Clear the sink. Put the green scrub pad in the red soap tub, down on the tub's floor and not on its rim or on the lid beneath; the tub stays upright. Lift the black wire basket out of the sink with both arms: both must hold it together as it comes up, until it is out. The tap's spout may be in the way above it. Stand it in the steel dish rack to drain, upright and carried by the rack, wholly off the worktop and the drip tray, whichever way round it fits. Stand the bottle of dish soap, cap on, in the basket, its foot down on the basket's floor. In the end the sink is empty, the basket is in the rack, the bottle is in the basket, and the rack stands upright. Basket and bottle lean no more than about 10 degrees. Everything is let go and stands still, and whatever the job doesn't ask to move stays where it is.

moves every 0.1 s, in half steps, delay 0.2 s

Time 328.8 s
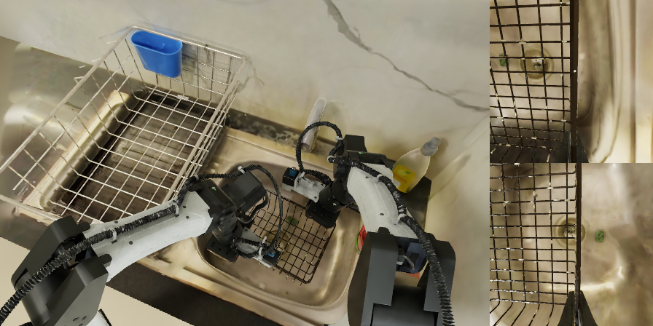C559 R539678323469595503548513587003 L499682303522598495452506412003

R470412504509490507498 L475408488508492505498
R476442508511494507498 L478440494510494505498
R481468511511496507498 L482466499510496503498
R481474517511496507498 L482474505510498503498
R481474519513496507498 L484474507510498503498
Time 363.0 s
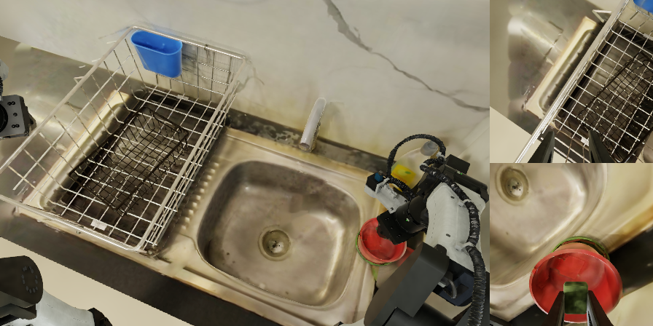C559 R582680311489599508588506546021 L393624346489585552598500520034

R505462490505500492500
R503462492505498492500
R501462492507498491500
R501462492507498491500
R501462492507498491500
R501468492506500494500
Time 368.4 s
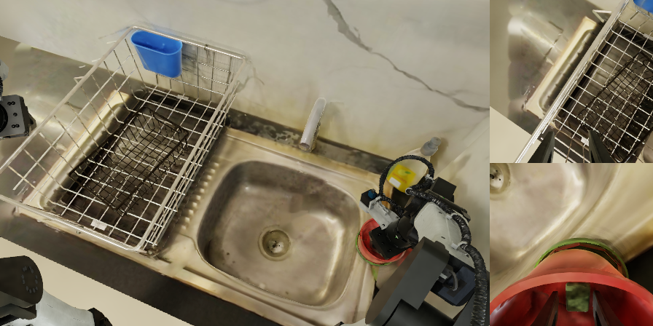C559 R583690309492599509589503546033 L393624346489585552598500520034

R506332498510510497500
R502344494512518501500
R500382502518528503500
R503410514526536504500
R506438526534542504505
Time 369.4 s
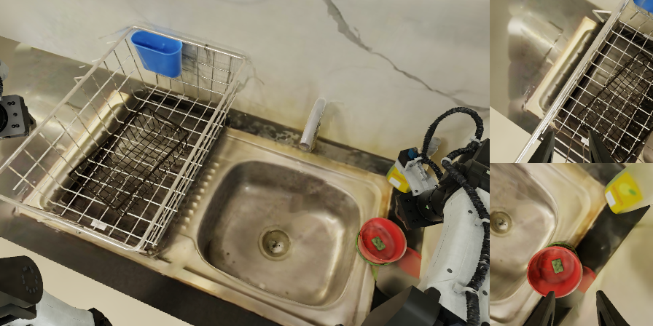C559 R588660318505595532598490516042 L393624346489585552598500520034

R535458572556544492508
R535454576557544490506
R537450576557544488508
R543448573557546486506
R549444571557548484508
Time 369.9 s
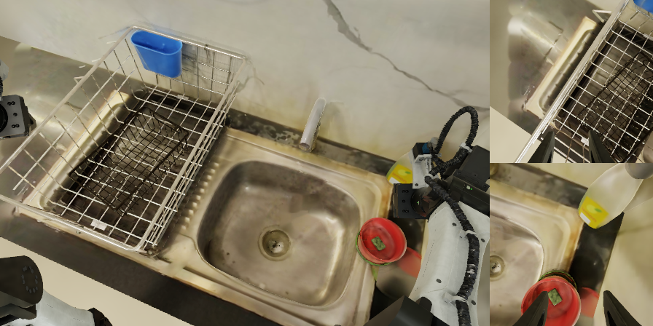C559 R591662326516586549599489488055 L393624346489585552598500520034

R551440569557550482506
R553436569559550480505
R553432567559550480500
R548434553549538483500
R547436547547536485500
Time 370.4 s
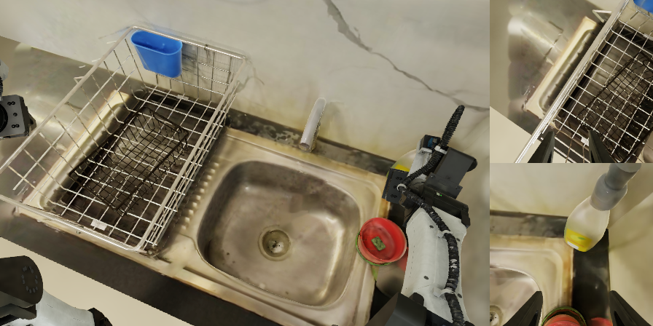C559 R594663336533573560592489462065 L393624346489585552598500520034

R545444543543534485500
R541456541539532487500
R535462536531526490500
R534460530529524490500
R532460528529524490500
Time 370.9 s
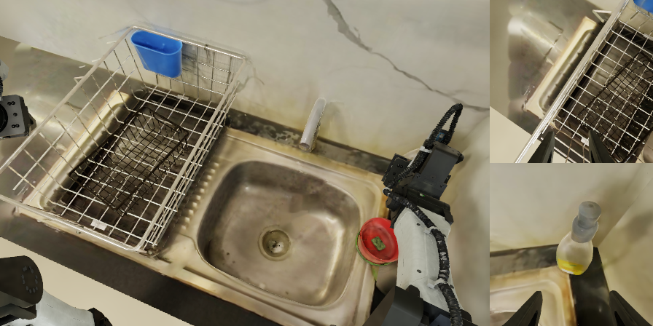C559 R598660342547561564584493446065 L393624346489585552598500520034

R528460528529524490500
R528466528529524490500
R528466526527522490500
R527464520525518490500
R523464514521514491500
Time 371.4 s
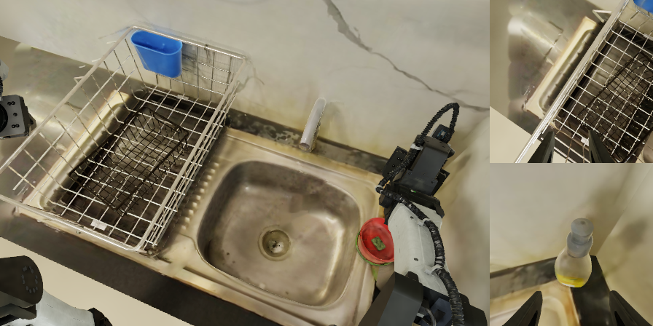C559 R600659346554555564578497437065 L393624346489585552598500520034

R521464511517510491500
R517468511515508491500
R515470511514506493500
R515470511514506493500
R513474509512504493500
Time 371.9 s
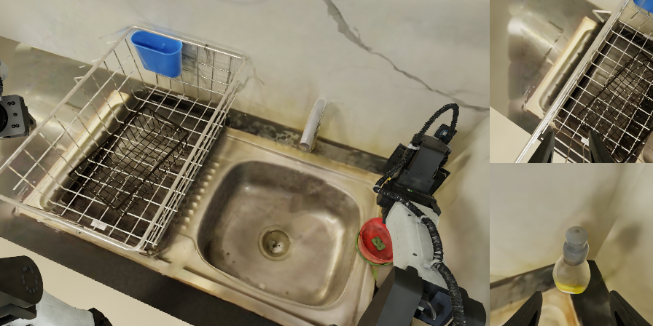C559 R602658347557552564575498434065 L393624346489585552598500520034

R509478507510504495500
R506484506506502498500
R502492502
R500496502
R500496502
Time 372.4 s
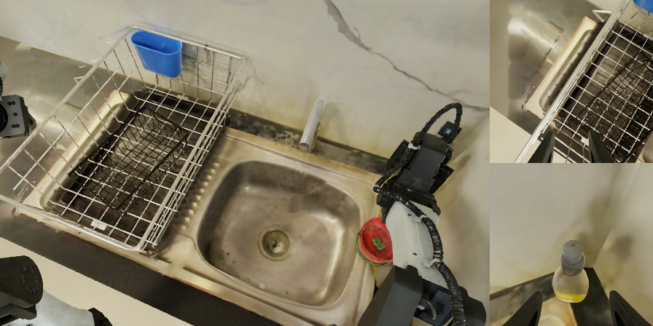C559 R603655348560547565574499432065 L393624346489585552598500520034

R500496502
hold
R500496502
hold
R500496502
R500496502
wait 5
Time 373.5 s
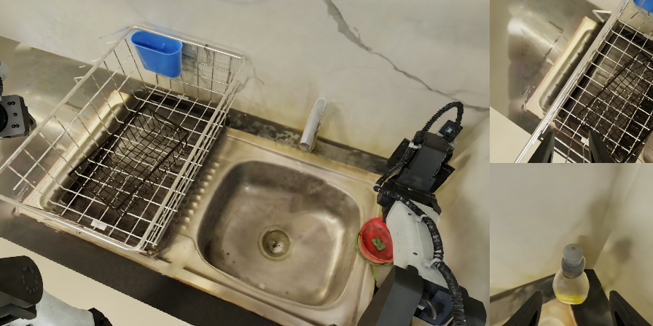C559 R603655348560546565574500432065 L393624346489585552598500520034

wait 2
R513512515
R526520528
R526520528
R524516526
R526502526508498495500
R528494530510498495500
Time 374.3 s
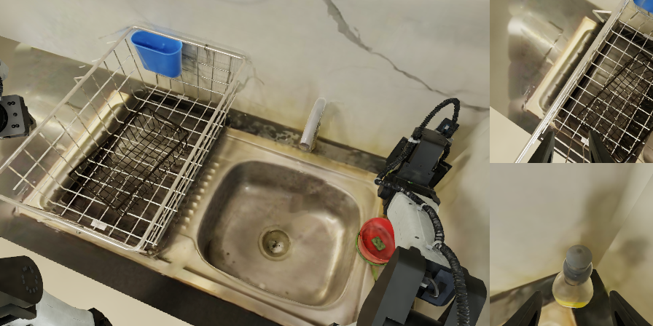C559 R605660352559551563573498432065 L393624346489585552598500520034

R524494528510496495500
R518490523508496495500
R515488519508496495495
R515490519508496495495
R517492521506496496492
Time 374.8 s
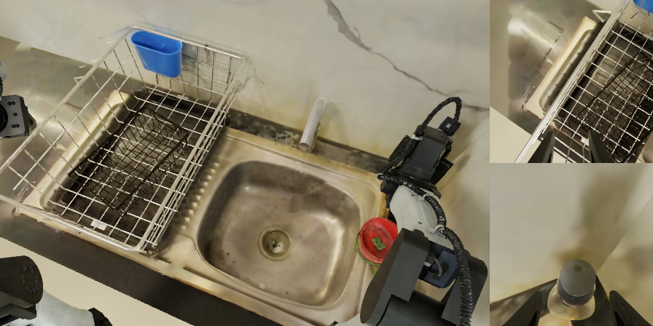C559 R609662355561549562572498431063 L393624346489585552598500520034

R517496521506496498493
R515496519506494498495
R511494515506494498500
R509492511506494496500
R505488510506494496500
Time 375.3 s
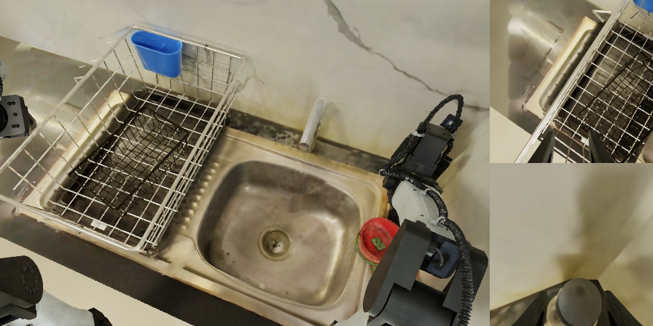C559 R611663357561549562572499431054 L393624346489585552598500520034

R505486510506494496500
R505488508506494496500
R505488508506494496500
R504490506504496496500
R500494504
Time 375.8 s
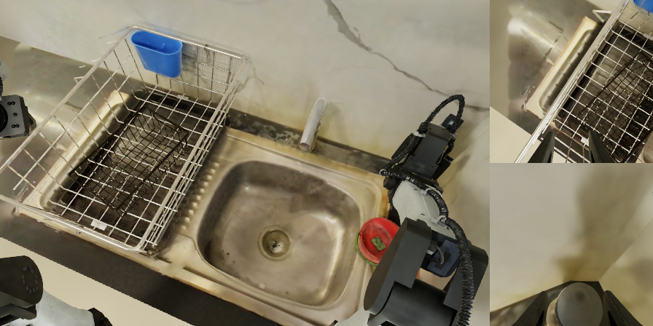C559 R612662358560548564573500431054 L393624346489585552598500520034

hold
hold
hold
R500504498
R500504498
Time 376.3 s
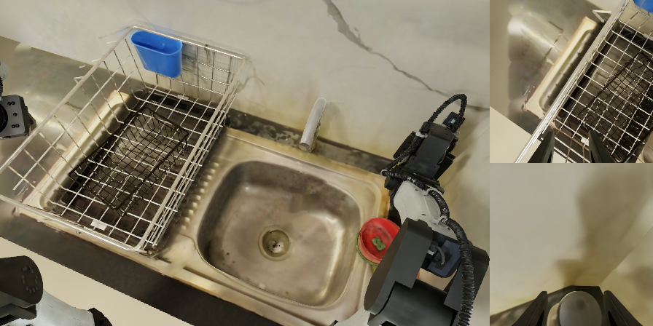C559 R612661359560546565574499432054 L393624346489585552598500520034

R500504498
R500504498
hold
R500504498
R500504498
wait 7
R500504500500500502494
R500504500500500502494
R498504500500500502488
R500502500500500500488
R500502500500500500488
R500502500500500500488
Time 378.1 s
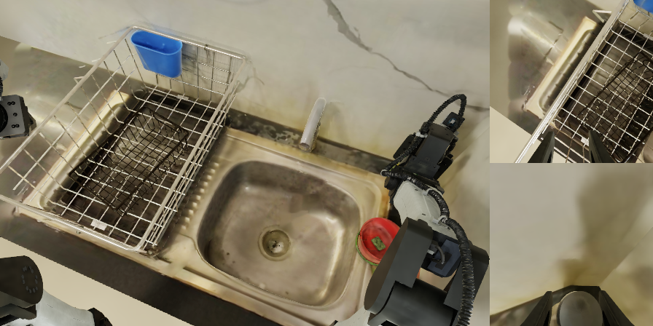C559 R612662359560546565574499432039 L393624346489585552598500520034

R500500498500500500488
R500500498500500500488
R500500498500500500488
R500502498500500500494
R500502498500500500494
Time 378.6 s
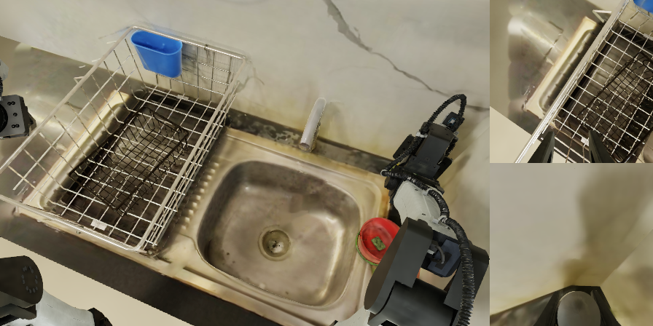C559 R612662359560546565574500433029 L393624346489585552598500520034

R500476498500500500494
R502450498500500500504
R473420490500492500500
R444392480500484500500
R410368470504476498500
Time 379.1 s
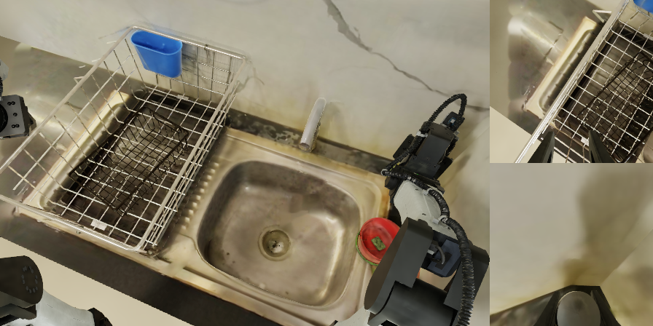C559 R612662359559549564574499433029 L393624346489585552598500520034

R426376479510480493500
R410382480510474493500
R400404475504470496500
R381408466500464498500
R369398459502462498500
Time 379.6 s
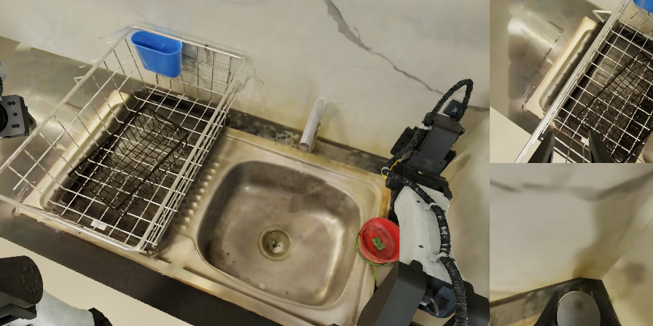C559 R599646354552548571581500441030 L393624346489585552598500520034

R367396455504462498500
R381410458502466498500
R395418463502468498500
R407418466502472498500
R434426474506480496500
